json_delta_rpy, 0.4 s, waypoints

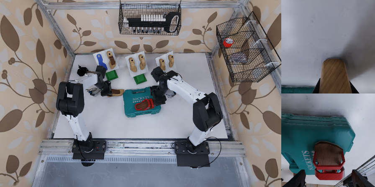R 267 -85 120, -6 30 -95, -97 -24 -1, 74. L 364 217 28, 6 -24 -97, 97 23 0, 34. Camera -122 -27 947, 47 3 -88, 1 -100 -2

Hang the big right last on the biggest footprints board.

{"right": {"position": {"x": 0.0, "y": 0.0, "z": -0.1}}, "left": {"position": {"x": 2.1, "y": 0.9, "z": 44.1}, "rotation": {"roll": 0.7, "pitch": -1.7, "yaw": -1.3}, "grip": 0.00}}
